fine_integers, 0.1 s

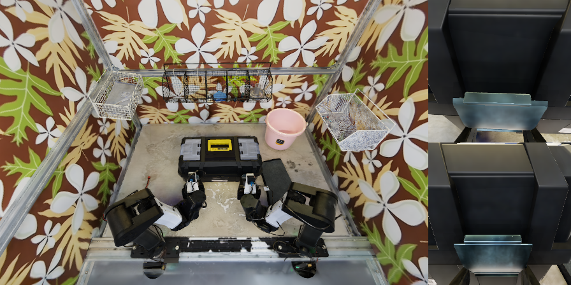R 276 -97 91, 98 0 -21, 0 -100 0, 43. L 279 153 84, 95 3 -30, 3 -100 0, 43. Camera -110 45 874, 62 1 -78, 0 -100 -2
27615,-9740,9055,-24380,-80,-19790,4286,27905,15335,8372,-25196,-411,-18521,4296

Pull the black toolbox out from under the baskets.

27388,-9755,9054,-24450,-118,-19736,6994,27764,15329,8439,-25251,-353,-18473,6952
